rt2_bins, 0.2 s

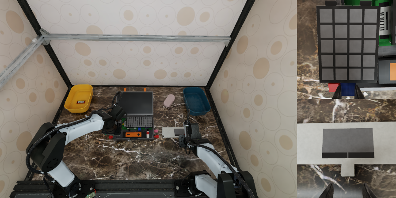R 250 -289 47, 51 1 -86, 1 -100 -1, 40. L 293 137 69, 28 5 -96, -9 -99 -8, 17. Camera -129 -50 875, 65 -2 -76, -1 -100 2

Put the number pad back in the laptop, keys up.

0 128 128 128 128 128 128 144 134 116 119 129 126 128 247
